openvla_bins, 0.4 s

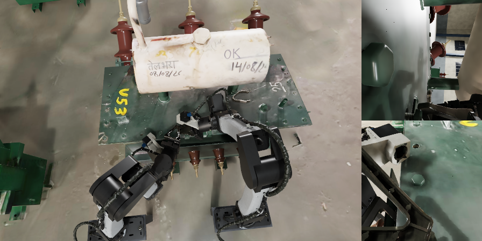R -5 39 833, -88 23 41, -3 -90 44, 16. L -17 50 830, 30 -79 53, 5 -54 -84, 76. Camera 803, -1 -38 -92

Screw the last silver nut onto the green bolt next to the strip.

128 130 131 127 122 111 0 128 128 128 128 128 128 208
